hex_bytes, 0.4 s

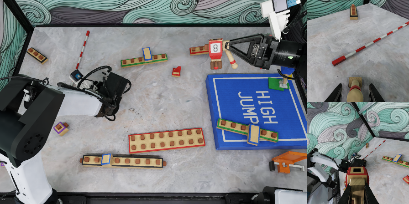R 185 397 356, -94 12 32, 32 60 73, 21. L -251 686 395, -63 51 59, 66 -5 75, 43. Camera 717, 0 89 45, 100 0 0

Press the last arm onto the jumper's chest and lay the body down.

800800800800800800EA37FE80085080080680F8D2
